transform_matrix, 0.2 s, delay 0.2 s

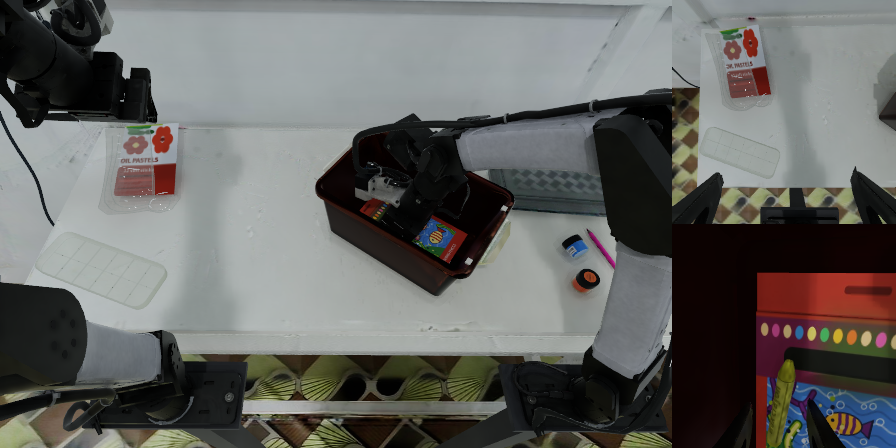R 280 -38 28, -5 30 -95, 82 -54 -21, 36. L 267 350 320, 48 0 -88, -2 -100 -1, 92. Camera -130 75 654, 58 -1 -82, 0 -100 2
right matrix: 0.576 0.816 -0.047 0.280 0.787 -0.539 0.300 -0.038 0.219 -0.210 -0.953 0.028; gripper: 0.036
left matrix: 0.879 -0.017 0.477 0.267 -0.018 -1.000 -0.003 0.350 0.477 -0.005 -0.879 0.320; gripper: 0.092

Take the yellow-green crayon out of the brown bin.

right matrix: 0.574 0.818 -0.036 0.281 0.785 -0.537 0.310 -0.036 0.235 -0.206 -0.950 0.026; gripper: 0.000
left matrix: 0.878 -0.017 0.478 0.267 -0.017 -1.000 -0.003 0.350 0.478 -0.005 -0.878 0.321
